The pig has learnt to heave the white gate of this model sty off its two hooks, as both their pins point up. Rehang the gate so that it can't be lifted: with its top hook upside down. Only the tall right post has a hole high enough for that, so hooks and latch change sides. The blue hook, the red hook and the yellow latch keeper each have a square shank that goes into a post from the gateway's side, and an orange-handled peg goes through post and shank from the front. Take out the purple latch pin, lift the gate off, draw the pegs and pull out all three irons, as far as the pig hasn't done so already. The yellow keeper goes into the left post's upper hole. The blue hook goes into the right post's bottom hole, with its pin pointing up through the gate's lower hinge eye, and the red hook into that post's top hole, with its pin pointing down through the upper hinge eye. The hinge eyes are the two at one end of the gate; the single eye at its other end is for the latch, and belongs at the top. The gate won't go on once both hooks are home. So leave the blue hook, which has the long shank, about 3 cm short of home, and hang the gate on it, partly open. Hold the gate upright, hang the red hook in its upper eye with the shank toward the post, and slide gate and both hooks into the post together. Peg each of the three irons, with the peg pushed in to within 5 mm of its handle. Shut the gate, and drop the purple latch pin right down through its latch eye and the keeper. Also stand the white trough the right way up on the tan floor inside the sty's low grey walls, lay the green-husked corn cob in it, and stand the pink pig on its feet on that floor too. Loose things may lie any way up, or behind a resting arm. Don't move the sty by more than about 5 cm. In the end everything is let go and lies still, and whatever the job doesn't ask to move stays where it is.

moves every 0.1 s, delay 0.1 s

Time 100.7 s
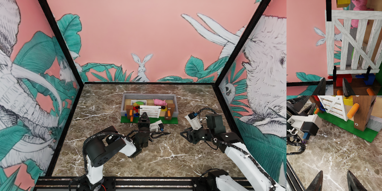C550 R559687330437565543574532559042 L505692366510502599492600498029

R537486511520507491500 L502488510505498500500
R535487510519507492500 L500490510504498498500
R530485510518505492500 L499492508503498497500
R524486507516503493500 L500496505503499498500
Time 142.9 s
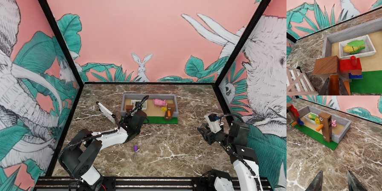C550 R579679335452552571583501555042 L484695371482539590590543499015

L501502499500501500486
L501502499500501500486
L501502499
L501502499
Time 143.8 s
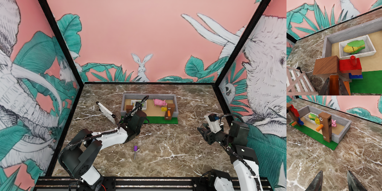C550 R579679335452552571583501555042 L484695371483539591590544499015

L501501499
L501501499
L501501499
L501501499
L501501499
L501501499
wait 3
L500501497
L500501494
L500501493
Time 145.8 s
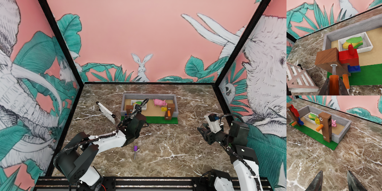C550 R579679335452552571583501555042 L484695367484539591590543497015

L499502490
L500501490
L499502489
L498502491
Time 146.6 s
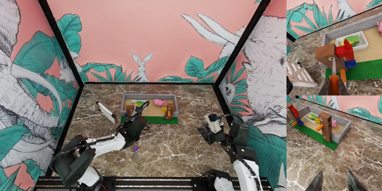C550 R579679335452552571583501555042 L485694363486539591591542496015

L495504497499497502490
L495503497499497502490
L495503497499497502490
L495503498500497502490
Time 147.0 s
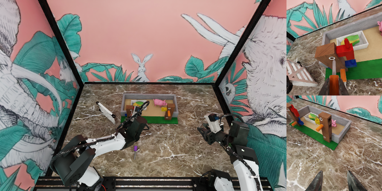C550 R579679335452552571583501555042 L485695363486539591591542496015

L496502498500497502490
L496502498500497502490
L496502498500497502490
L496502498500497502490
L495502498500497503490
L496502499500498502490
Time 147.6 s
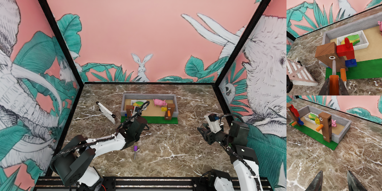C550 R579679335452552571583501555042 L485695363485539591591542497015

L497502499
L497502499
L497502499
L497503499
L497503499
L497502499
L497502499
L498502499
L498502500
L498502499
L498502500
L499503496
L501504493
L512511486499498497490
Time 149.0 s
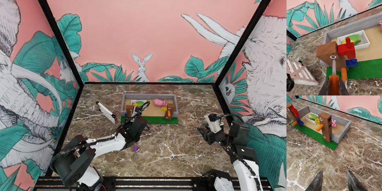C550 R579679335452552571583501555042 L485695362484539591591542498015

L521518481498497493490
L518518484498497493490
L521522487498496493490
L525520490499494491490
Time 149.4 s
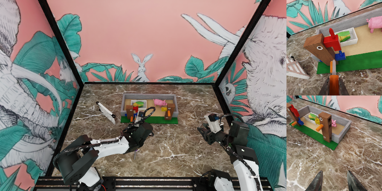C550 R579679335452552571583501555042 L492699356488541590593535496015

L532522489499494489490
L526515492499495490490
L523515492500494490490
L525517491500494489490
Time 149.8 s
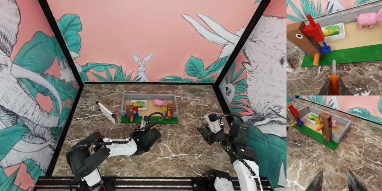C550 R579679335452552571583501555042 L502704352491544589597525498015

L532522489499494489490
L525519491499496492490
L521519493499495492490
L517519494500495493490
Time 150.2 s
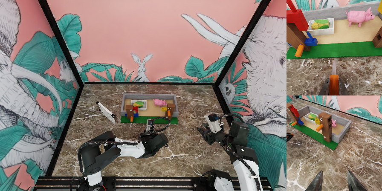C550 R579679335452552571583501555042 L512709348494546589599514500015

L518521494500495494490
L516519493500496496490
L510516497500496497490
L505515500501496499490
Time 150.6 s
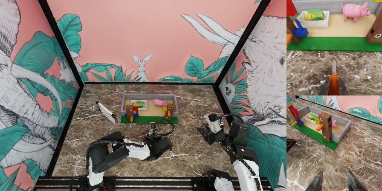C550 R579679335452552571583501555042 L518715345496547588600506502015

L502515501501497500490
L502515501
L504512501
L503510501
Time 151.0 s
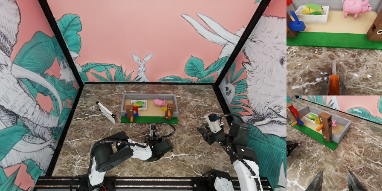C550 R579679335452552571583501555042 L519718345495547588600505503015

L502511501
L501511502
L500511502
L500509502
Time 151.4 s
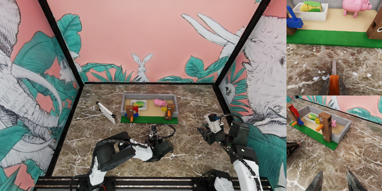C550 R579679335452552571583501555042 L519720345495547588600504503015

L499507501
L499506501
L498506501501499503490
L498507501501499503490
L498507501500499503490
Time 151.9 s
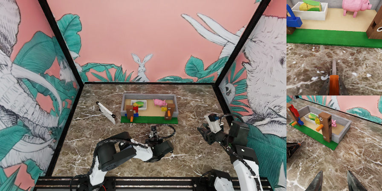C550 R579679335452552571583501555042 L520720345495547588600503503015

L498507501500499503490
L497507501500499503490
L497507501500499504490
L497507501500499504490
L497507501500499504490
L497507501500499504490
L497507501500499504490
L498506501500499503490
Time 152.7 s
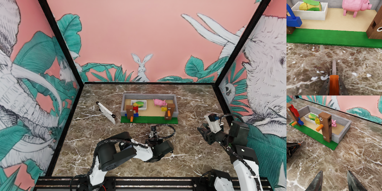C550 R579679335452552571583501555042 L519721345495547588600504504015

L499503501
hold
hold
hold
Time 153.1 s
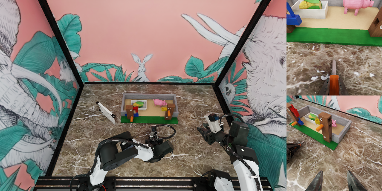C550 R579679335452552571583501555042 L519722345494547588600505504015

hold
hold
hold
hold
hold
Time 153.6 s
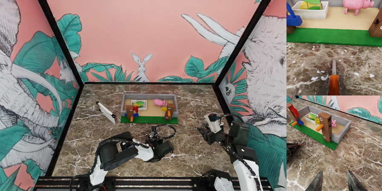C550 R579679335452552571583501555042 L519722345493547588600506504015

hold
hold
L500500500500500500533
L500500500500500500533
L500500500500500500525
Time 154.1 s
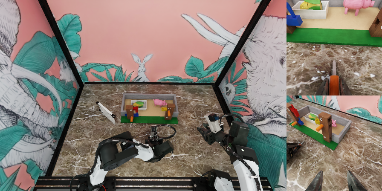C550 R579679335452552571583501555042 L519722345493547588600506504046

hold
hold
hold
hold
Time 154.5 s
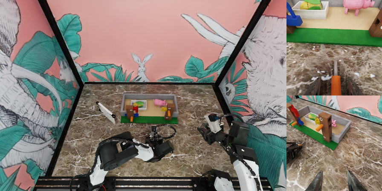C550 R579679335452552571583501555042 L519722345493547588600506505046

hold
L500497497
L500494494
L500486487
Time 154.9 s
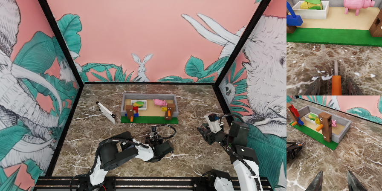C550 R579679335452552571583501555042 L519722345493547588600506505046

L501478481
L496467486504501499500
L491458494506501498500
L479455511510501499500
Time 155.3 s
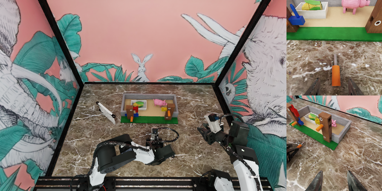C550 R579679335452552571583501555042 L520716341495546589600506503046

L467457521513502502500
L460459533515503503500
L462454539517504502500
L468448542519506501500
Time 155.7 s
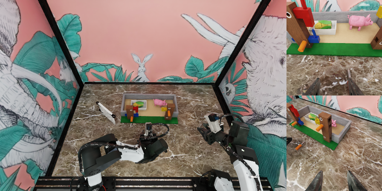C550 R579679335452552571583501555042 L506706348492536593599510504046

L473444542521508500500
L483451536518509499500
L493459527515510498500
L501465519512510497500
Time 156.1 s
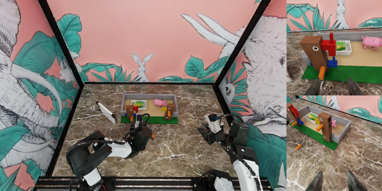C550 R579679335452552571583501555042 L495696361491522597599513506046

L502471513510510497500
L501476510509508497500
L501479508508507497500
L502481505507507497500
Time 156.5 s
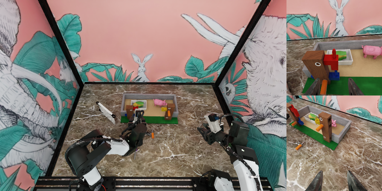C550 R579679335452552571583501555042 L494692365494516599599514504046

L503484505505506497500
L502487506505506497500
L502488508504506497500
L503488508505505496500
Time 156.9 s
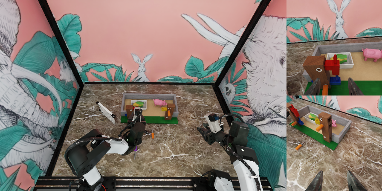C550 R579679335452552571583501555042 L493690367495514599599514503046

L505489506504505497500
L507489503504506496500
L507489503504505496500
L506489503504505496500
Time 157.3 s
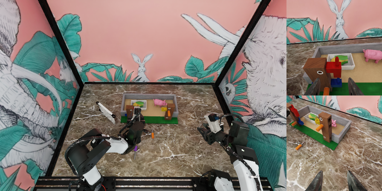C550 R579679335452552571583501555042 L493691368496514599599514502046

L506489502504505496500
L506489502504505496500
L506489502504505496500
L506489502504504496500
L506489502504504497500
L505489502504504497500
L505489502504504497500
L505489502504504496500
L505489502504504496500
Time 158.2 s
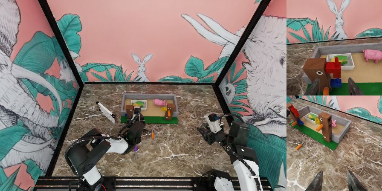C550 R579679335452552571583501555042 L493690368496514599599514502046

L506489502504504496500
L506489502504504496500
L505489502504504496500
L505489502504504496500
L506489502504504496500
L505489502504504496500
L505489502504504496500
L505489502504504496500
L505489502504504496500
L505489502504504496500
L505490502503504497500
L504493501503503498500
L502495500
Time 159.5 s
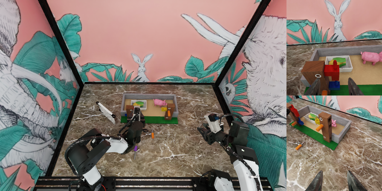C550 R579679335452552571583501555042 L494689369498512599599512500046

L501496500
hold
hold
hold
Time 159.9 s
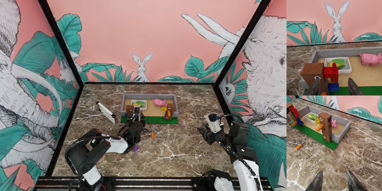C550 R579679335452552571583501555042 L494688369499510599599511500046

hold
hold
hold
hold
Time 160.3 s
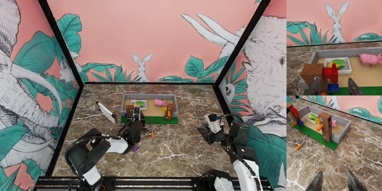C550 R579679335452552571583501555042 L494687369500510599599511499046

L499501500499500500478
L499502501499500500478
L499502504499500500487
L500502506
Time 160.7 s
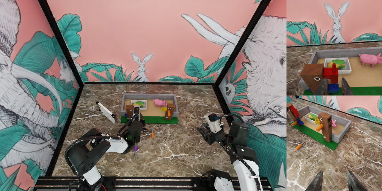C550 R579679335452552571583501555042 L494687369500510599599511499025

L501503506
L502503508
L503502510
L504500510
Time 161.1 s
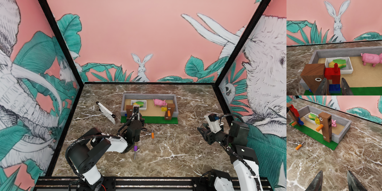C550 R579679335452552571583501555042 L493689371499512599599512499024

L505497511
L506496511
L505496511
L505496511
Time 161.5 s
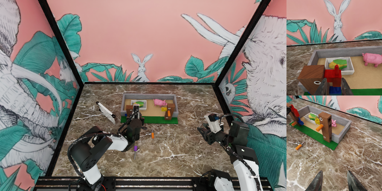C550 R579679335452552571583501555042 L493690373499512599599512499024

L505496512
L505495511
L505495511
L505495511
